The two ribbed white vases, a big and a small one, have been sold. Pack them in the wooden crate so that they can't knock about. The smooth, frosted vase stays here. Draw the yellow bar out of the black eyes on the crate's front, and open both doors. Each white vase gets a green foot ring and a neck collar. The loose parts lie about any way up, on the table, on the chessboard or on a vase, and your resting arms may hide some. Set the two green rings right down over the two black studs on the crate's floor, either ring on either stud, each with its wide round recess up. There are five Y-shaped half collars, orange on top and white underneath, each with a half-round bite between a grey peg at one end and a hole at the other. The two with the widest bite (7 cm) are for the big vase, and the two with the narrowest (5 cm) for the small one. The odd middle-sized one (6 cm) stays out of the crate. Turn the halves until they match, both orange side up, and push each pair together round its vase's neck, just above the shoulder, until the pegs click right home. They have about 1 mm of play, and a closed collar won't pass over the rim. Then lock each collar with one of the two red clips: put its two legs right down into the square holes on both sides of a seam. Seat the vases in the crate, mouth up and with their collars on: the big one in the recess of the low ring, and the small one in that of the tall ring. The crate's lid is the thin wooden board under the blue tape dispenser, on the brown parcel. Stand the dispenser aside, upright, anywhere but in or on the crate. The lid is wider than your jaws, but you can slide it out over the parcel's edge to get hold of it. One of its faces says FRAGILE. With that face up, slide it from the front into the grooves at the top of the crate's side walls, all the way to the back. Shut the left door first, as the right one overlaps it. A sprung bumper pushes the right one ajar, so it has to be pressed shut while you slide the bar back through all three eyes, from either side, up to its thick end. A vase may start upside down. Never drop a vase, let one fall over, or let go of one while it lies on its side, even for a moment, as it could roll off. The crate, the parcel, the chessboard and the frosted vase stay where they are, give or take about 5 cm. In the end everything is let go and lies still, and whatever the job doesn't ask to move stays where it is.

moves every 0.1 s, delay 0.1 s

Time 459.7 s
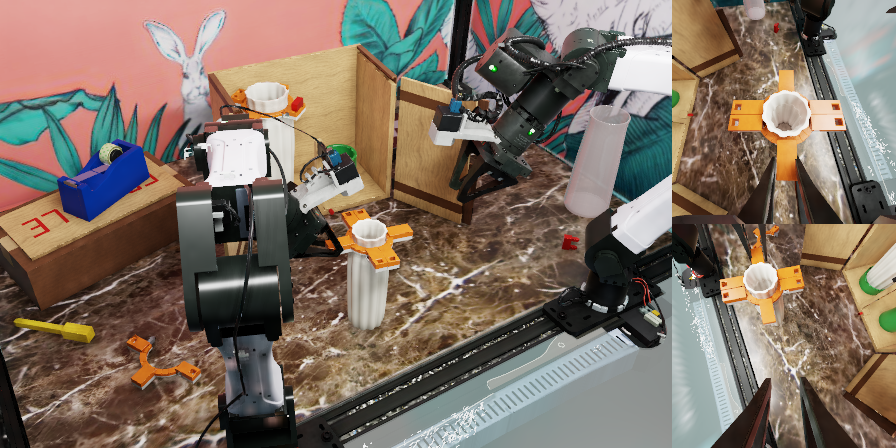C538 R549649456446583491486502599032 L501657436565572523536498407020

R559538514501506474500
R558538513500505474500
R559537513500504474500
R559537513499504474500
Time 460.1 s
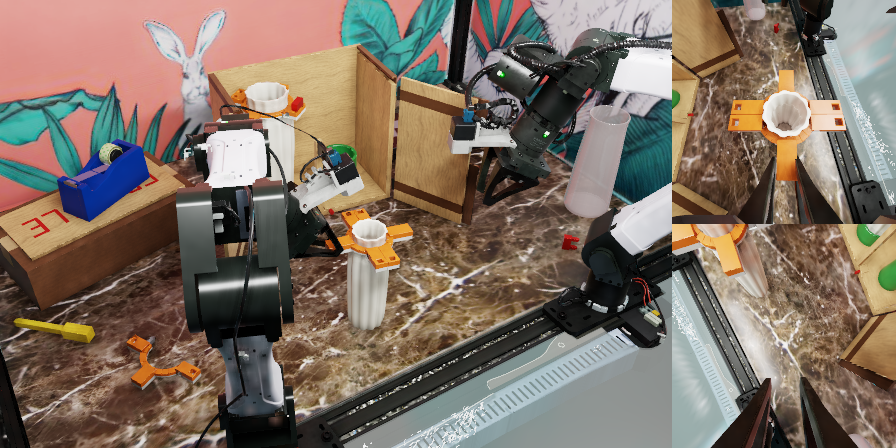C538 R559655462457590497495501600032 L501657436565572524536498407020

R559536511498503473500
R558536510497503473500
R557536509496503472500
R556537509496503472500
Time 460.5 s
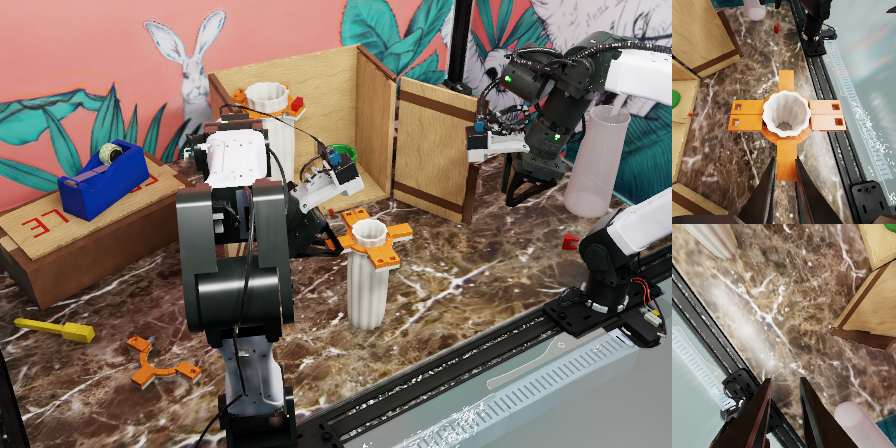C538 R570662470472596502504499600032 L501657436565572524536498407020

R554536510496503473500
R550533509496503475500
R548532509496503475500
R545529508496503476500
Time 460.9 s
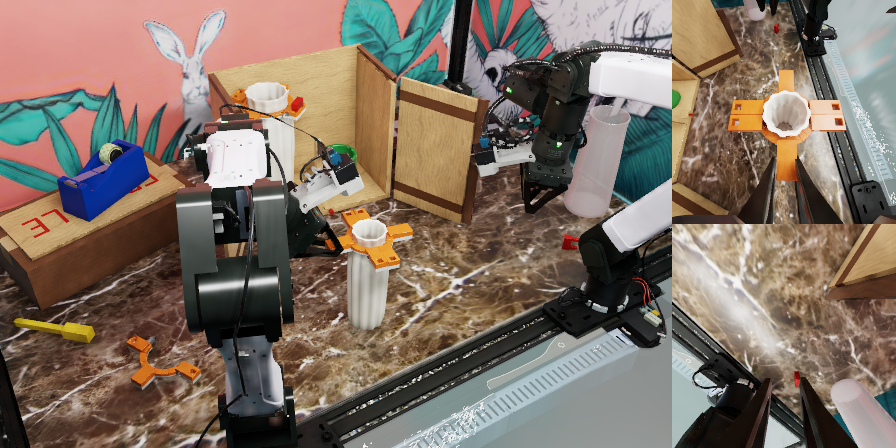C538 R581671478491600504512497599032 L501657436565572524536498407020

R543528506495503477500
R534520499495501482500
R530518496494502483500
R528516493494502483500
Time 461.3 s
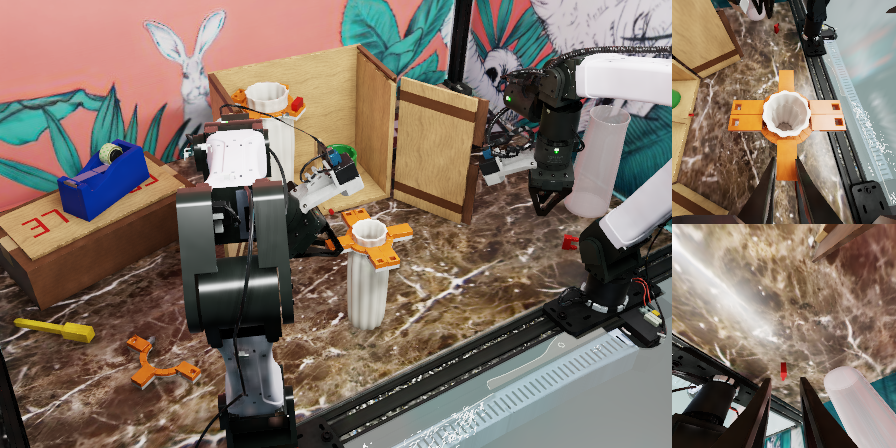C538 R588677485505600505516494599032 L501657436565572524536498407020

R528518492492504482500
R527516490492504483500
R526514489492504485500
R524510486493504487500
